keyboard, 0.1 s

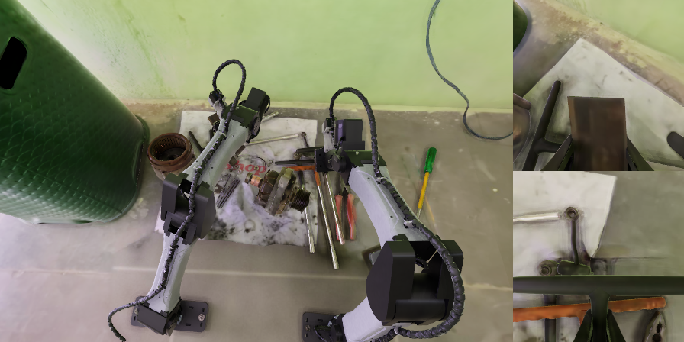R 205 689 307, -5 89 46, 100 1 9, 13. L -122 686 415, -54 71 45, 76 18 63, 42. Camera 756, -1 93 36, 100 1 0

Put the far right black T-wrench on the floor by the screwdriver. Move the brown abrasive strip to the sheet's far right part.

R> a1 f6 s2 k1 x13 L> x6
